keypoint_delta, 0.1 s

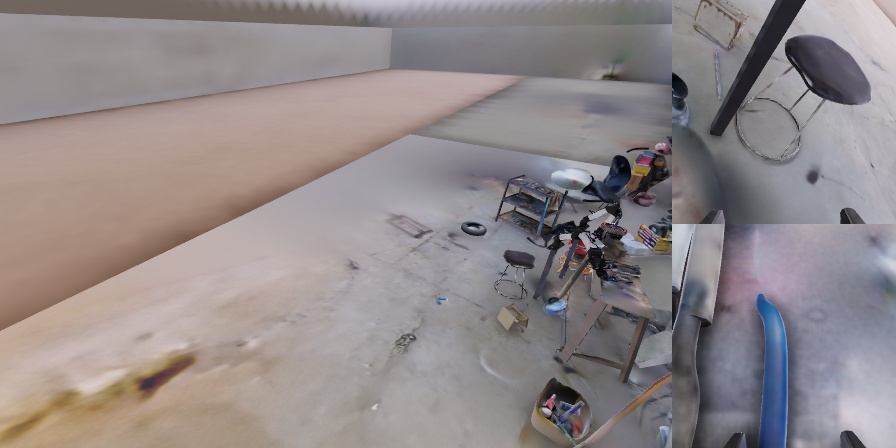R 2248 1752 2187, 59 69 -41, -50 -8 -86, 46. L 2603 1882 2953, -89 35 -28, -43 -50 75, 54. Camera 2513, 0 49 87, 100 0 0

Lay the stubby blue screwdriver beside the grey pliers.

R500471504501501496496495490 L500500500498497504502502497
